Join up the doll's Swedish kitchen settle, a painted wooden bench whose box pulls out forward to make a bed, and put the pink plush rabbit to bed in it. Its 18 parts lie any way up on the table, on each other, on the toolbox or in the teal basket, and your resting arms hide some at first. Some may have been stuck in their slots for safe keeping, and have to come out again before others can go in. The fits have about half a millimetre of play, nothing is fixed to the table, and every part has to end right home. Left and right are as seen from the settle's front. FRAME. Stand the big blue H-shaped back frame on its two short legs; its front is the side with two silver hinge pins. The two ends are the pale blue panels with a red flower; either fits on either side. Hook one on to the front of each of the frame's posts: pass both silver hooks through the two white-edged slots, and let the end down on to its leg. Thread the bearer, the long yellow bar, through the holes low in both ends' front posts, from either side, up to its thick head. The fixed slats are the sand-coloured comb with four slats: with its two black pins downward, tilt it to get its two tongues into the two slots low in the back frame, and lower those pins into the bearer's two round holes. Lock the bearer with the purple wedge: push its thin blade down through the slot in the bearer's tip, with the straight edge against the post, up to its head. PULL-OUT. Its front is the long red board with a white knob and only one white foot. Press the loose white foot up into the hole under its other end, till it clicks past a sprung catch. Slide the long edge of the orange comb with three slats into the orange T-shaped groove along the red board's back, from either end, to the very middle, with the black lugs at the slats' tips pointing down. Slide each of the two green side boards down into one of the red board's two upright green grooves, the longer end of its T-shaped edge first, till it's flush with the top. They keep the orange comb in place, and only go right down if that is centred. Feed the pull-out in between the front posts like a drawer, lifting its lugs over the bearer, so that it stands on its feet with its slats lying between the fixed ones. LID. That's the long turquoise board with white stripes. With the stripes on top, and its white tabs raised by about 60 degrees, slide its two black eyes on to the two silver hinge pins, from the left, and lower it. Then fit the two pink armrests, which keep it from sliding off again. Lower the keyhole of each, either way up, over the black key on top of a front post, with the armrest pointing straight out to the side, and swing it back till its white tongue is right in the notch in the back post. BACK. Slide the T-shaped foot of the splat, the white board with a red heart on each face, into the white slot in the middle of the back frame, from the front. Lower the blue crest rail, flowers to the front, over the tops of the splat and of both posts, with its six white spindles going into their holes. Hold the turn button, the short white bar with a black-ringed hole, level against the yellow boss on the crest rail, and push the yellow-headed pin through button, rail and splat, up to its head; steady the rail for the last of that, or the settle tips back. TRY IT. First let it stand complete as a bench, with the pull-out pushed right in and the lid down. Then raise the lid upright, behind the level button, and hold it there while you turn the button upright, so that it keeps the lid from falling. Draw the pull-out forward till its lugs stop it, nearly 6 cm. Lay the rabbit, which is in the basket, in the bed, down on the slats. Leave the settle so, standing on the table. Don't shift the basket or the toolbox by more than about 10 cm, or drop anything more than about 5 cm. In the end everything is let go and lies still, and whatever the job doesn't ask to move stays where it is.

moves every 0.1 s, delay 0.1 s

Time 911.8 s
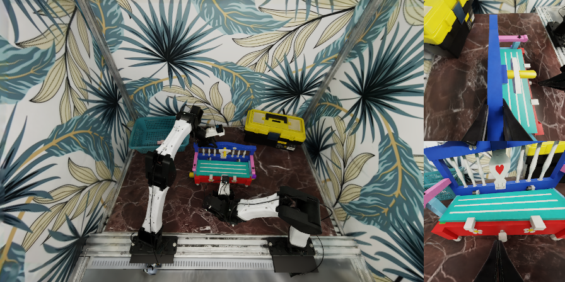C550 R517701347501544590600507495003 L510676390570571494494498400020

R508516497504502492500
R509517497504502492500
R510518496504502492500
R510515496503502492500
R511512496502502493500
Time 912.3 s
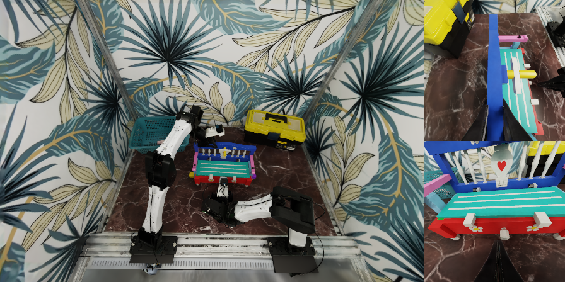C550 R516705347502541591600505496003 L510676390570571494494498400020

R511510497502502493500
R511509497502503493500
R511509497502503493500
R511510497502502493500
R509509498501502495500
R507506499501502496500
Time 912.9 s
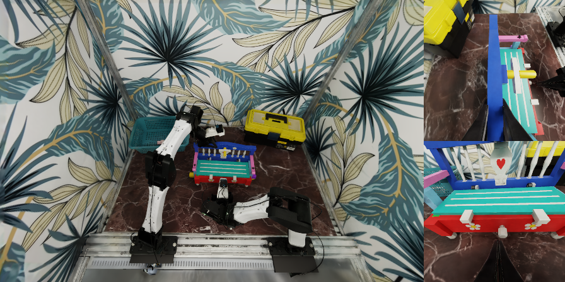C550 R517706346504540592600501495003 L510676390570571494494498400020

R504503500
R502501500
hold
hold
hold
